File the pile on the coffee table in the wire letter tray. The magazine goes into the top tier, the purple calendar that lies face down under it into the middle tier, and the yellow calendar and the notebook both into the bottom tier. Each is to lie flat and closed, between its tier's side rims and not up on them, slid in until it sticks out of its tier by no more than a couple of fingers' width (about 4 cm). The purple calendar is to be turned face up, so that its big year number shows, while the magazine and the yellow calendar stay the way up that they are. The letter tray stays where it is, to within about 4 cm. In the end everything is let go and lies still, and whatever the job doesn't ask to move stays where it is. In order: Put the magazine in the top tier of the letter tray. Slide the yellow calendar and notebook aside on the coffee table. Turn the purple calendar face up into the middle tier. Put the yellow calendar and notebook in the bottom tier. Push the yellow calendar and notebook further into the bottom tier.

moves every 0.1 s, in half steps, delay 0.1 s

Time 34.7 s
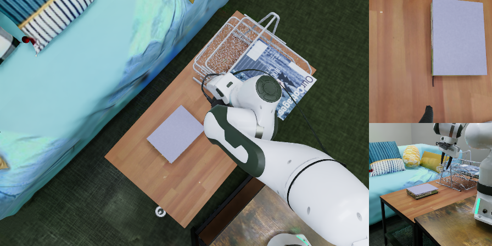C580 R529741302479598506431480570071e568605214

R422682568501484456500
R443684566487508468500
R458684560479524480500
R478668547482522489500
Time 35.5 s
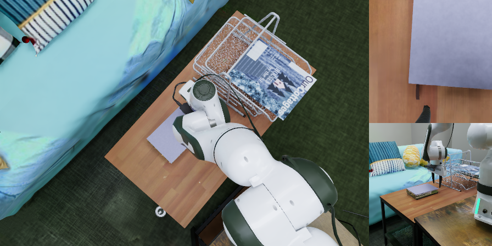C580 R516782309501600502427500569075e545634233

R488554510495504503500
R491540509497504504500
R492532509497504504500
R495526507
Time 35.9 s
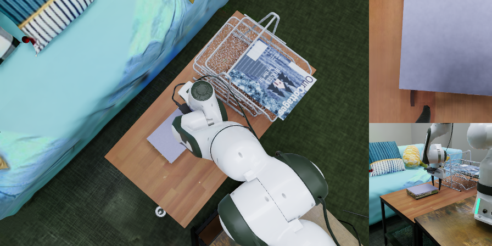C580 R515786309501600501428500569075e544639235

R495526507
R495526505
R495526505
R497524506
R497520506
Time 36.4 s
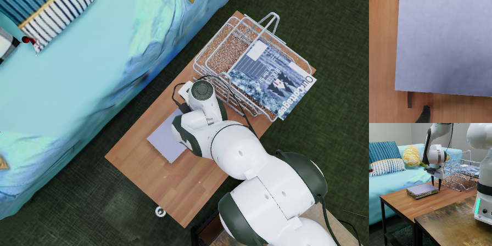C580 R515788310500600500428500570075e544640236

R497512504
R498502502
R498496500
R498494498
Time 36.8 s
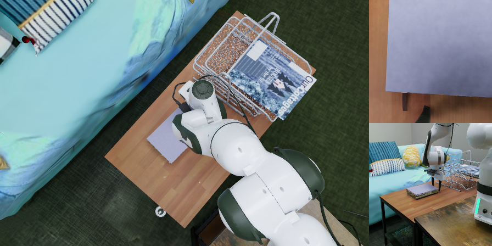C580 R515790311500600500429500570075e544642238

R501494496
R503494496
R503494494
R503494494
R503494494
R503496494
R503496494
R492496487
R481496477
R473498469498496500500
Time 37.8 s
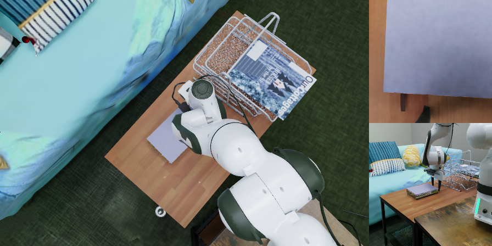C580 R514790310500600500429500570075e544642238

R467498466
R461500463500494498500
R459500463500494498500
R448498459500486498500
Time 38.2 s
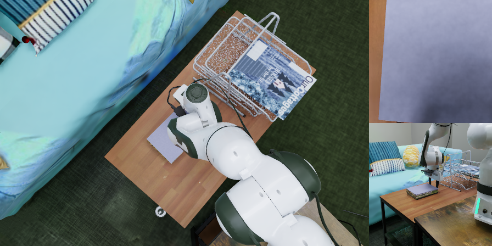C580 R509790306499600499427500568075e542642236

R435500451500478498500
R420500441500472498500
R410500431500468498500
R409500427500466498500
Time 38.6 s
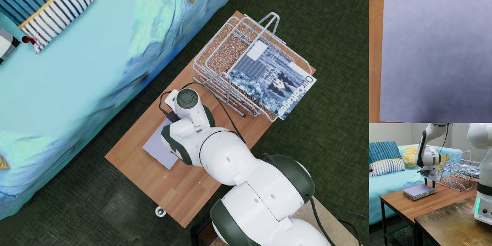C580 R501790302499600500421500562075e540642234

R410498427500464498500
R417498426500464498500
R421498424500464498500
R428500421498462498500
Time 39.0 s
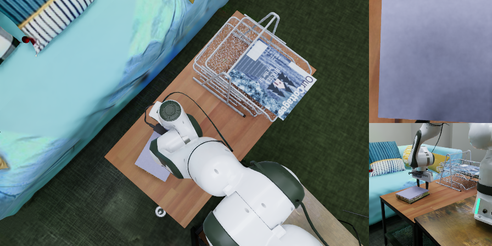C580 R488790293500600500413500549075e535641229

R430500418498462498500
R435500415498462498500
R437500411498462498500
R446502410498464498500
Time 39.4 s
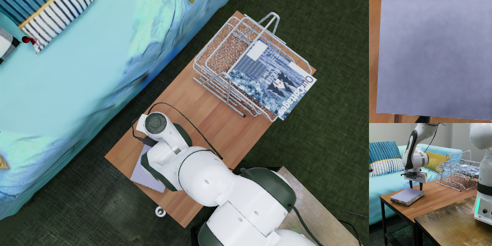C580 R477789283500600501406499534075e532641226

R455502414498468498500
R466504422498472498500
R477504431498478498500
R485504441498482498500
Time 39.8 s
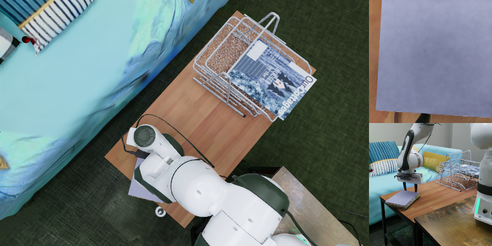C580 R470789273499600500402499522075e529641222

R492504448500486498500
R495506453500488498500
R499506457500490498500
R501506458498492498500
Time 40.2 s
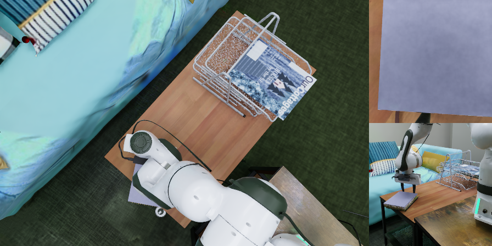C580 R468789269500600500401499517075e529640221

R501506458498494498500
R501508458
R501508456
R501508458
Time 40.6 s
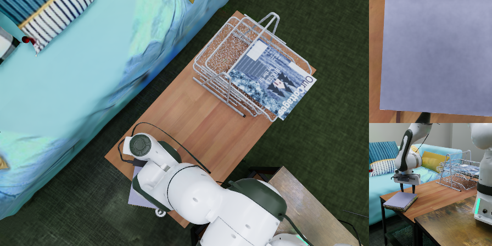C580 R467789267500600500401500516075e528639220

R502508462
R501508466
R503508470
R503510470
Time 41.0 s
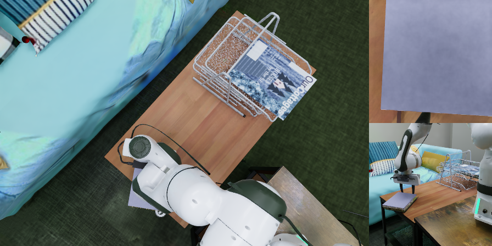C580 R467789265500600500401500515075e528639219

R502510472
R503508480
R502504488
hold
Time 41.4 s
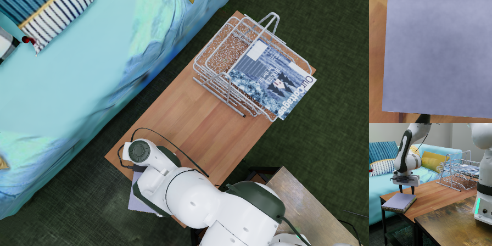C580 R467790262500600499401500514075e528639218

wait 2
R501488506
R502476511
R503462509
R503450509
R499454494
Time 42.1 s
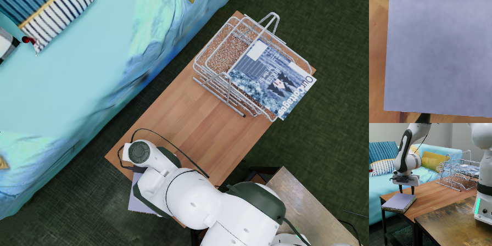C580 R467789261500600500401500514075e528638218

R498462477
R496472461
R495480455
R496484461
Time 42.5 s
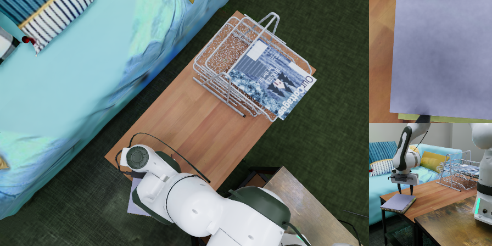C580 R466785255500600498401500514075e529634216

R495486469
R495486491
R496486512
R498478526506502503500
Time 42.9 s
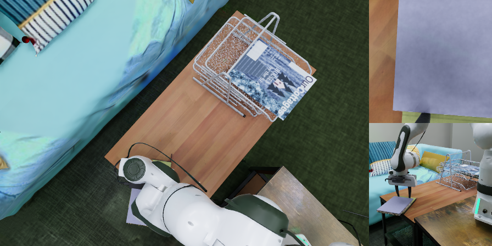C580 R466785247502600497401502513075e528632212

R497468534506502503500
R498446540506502503500
R499426546506502503500
R504390537493532507500
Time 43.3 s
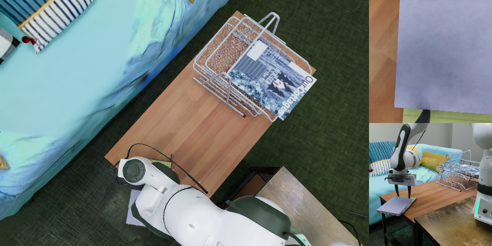C580 R466782247501600498401501514075e529630211

R514362525478562509500
R522342500477584506500
R528330480481592503500
R526336450497582495500
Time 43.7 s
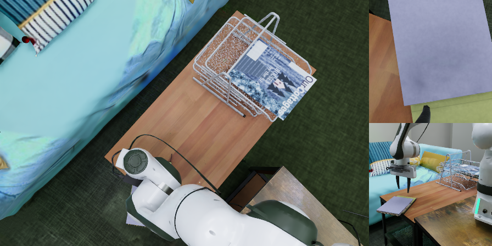C580 R466766247497600491409500541075e537620209

R522346425508570491500
R517368408522548487500
R514384403534530487500
R509408404546514489493
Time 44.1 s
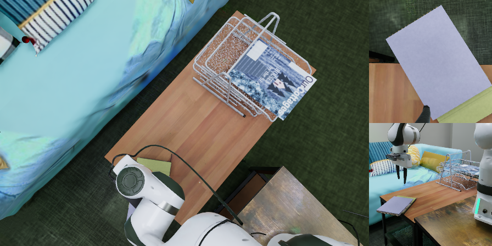C580 R468747235499600496427502568076e547607198

R504426410554504491493
R497450418562498492492
R488466423568496493495
R477492431574498496493
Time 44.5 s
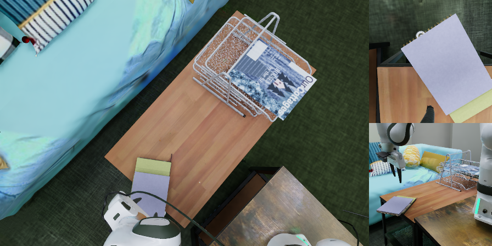C580 R469738216506597524426488566066e553601186

R466510434580500497495
R455540438585510502492
R441566442590520506494
R429596450592530519493
